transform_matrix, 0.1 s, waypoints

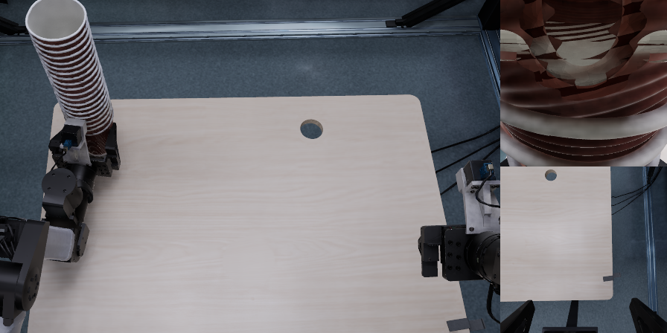R 272 -349 315, 47 1 -88, 2 -100 1, 95. L 608 225 71, 99 -14 1, -14 -99 0, 78. Camera -10 -19 1091, 46 -5 -89, -3 -100 4
right matrix: 0.881 0.025 0.473 0.272 0.024 -1.000 0.007 -0.349 0.473 0.006 -0.881 0.315; gripper: 0.095
left matrix: -0.008 -0.139 0.990 0.608 0.002 -0.990 -0.139 0.225 1.000 0.000 0.008 0.071; gripper: 0.078

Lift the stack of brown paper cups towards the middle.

left matrix: -0.092 -0.131 0.987 0.607 0.016 -0.991 -0.130 0.226 0.996 0.004 0.094 0.109; gripper: 0.076
